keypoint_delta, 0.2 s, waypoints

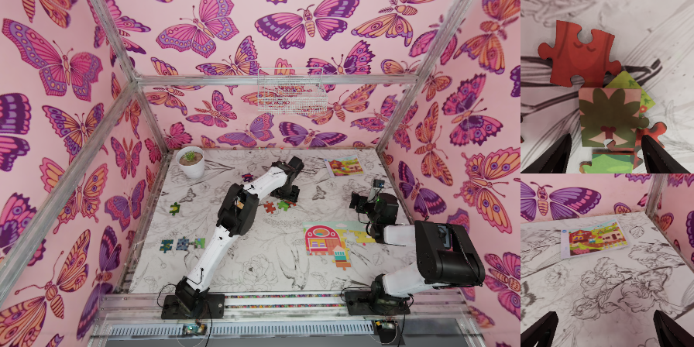R 438 785 524, 12 42 90, 99 3 -14, 92. L 115 862 564, 11 97 19, 93 -4 -36, 68. Camera 879, 0 77 63, 100 0 0

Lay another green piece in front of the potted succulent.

R500500500500499500500499500 L504505498502500501493499503
